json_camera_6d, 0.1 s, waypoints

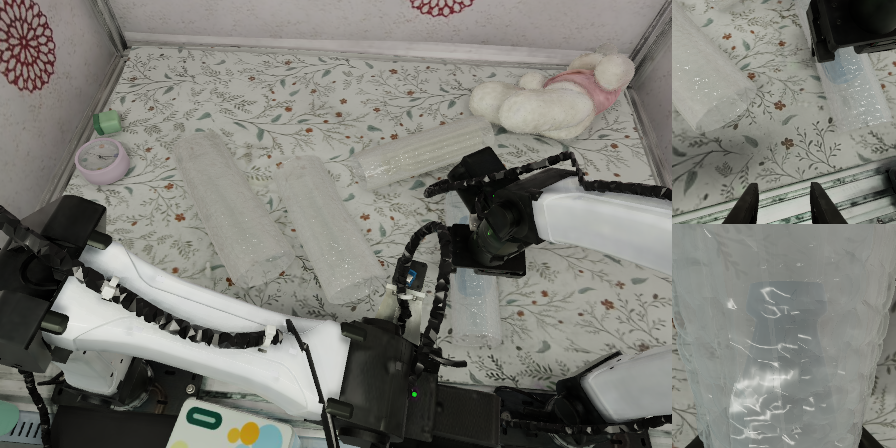R 218 64 731, 2 36 93, 100 8 -5, 68. L 74 139 565, 23 -12 97, 95 24 -19, 35. Camera 692, 0 -52 -85
{"right": {"position": [0.218, 0.064, 0.731], "rotation": [0.090, -0.929, 0.359, 0.996, 0.077, -0.050], "gripper": 0.068}, "left": {"position": [0.074, 0.139, 0.565], "rotation": [0.207, -0.963, -0.169, 0.951, 0.239, -0.195], "gripper": 0.035}}

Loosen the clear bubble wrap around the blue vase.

{"right": {"position": [0.229, 0.066, 0.729], "rotation": [0.260, -0.910, 0.323, 0.964, 0.223, -0.148], "gripper": 0.063}, "left": {"position": [0.128, 0.152, 0.582], "rotation": [0.180, -0.973, -0.142, 0.956, 0.207, -0.208], "gripper": 0.035}}
